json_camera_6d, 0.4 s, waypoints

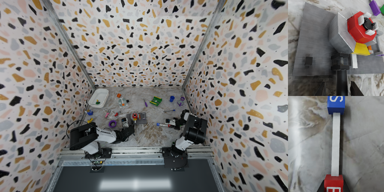R 250 286 908, -50 47 73, 11 -80 59, 22. L -116 284 894, 26 -18 95, 87 -38 -31, 35. Camera 898, 1 -64 -77
{"right": {"position": [0.250, 0.286, 0.908], "rotation": [-0.858, -0.371, -0.354, 0.105, -0.803, 0.587], "gripper": 0.022}, "left": {"position": [-0.116, 0.284, 0.894], "rotation": [-0.417, -0.907, -0.061, 0.872, -0.381, -0.308], "gripper": 0.035}}

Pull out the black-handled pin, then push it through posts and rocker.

{"right": {"position": [0.250, 0.286, 0.908], "rotation": [-0.858, -0.371, -0.354, 0.105, -0.803, 0.587], "gripper": 0.000}, "left": {"position": [-0.112, 0.281, 0.893], "rotation": [-0.424, -0.904, -0.059, 0.866, -0.385, -0.318], "gripper": 0.034}}
